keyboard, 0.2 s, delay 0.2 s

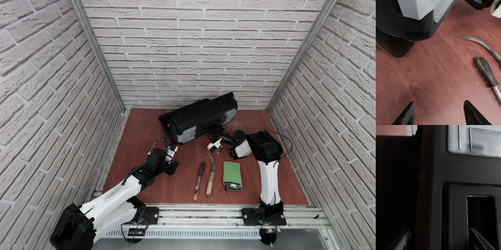R 129 733 561, -91 -12 39, 6 -99 -16, 70. L -66 753 375, 43 64 64, 84 -3 -54, 60. Camera 878, 1 77 64, 100 -2 0

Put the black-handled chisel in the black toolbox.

R> x32 L> d22 f6 s12 k1 q2
